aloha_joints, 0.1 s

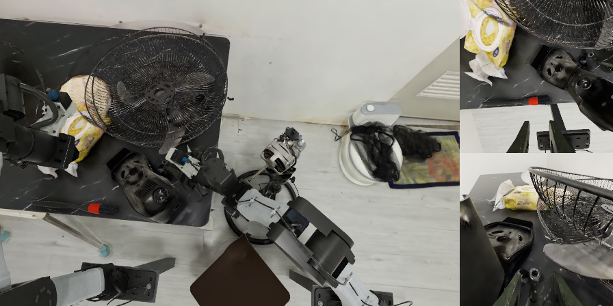R joints 53 137 76 47 -16 -4, 329 207 61, 33 91 -24, 94 -34 0, 34. L joints 17 89 96 -88 4 22, 281 387 241, 17 -1 -99, -8 -100 0, 22. Camera 134 23 820, 30 3 -95, 9 -100 0
[0.301, 1.561, 1.682, -1.535, 0.064, 0.382, 0.24, 0.926, 2.393, 1.323, 0.812, -0.284, -0.074, 0.37]

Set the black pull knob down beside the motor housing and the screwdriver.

[0.301, 1.561, 1.682, -1.535, 0.064, 0.382, 0.24, 0.947, 2.465, 1.451, 0.778, -0.276, -0.067, 0.36]
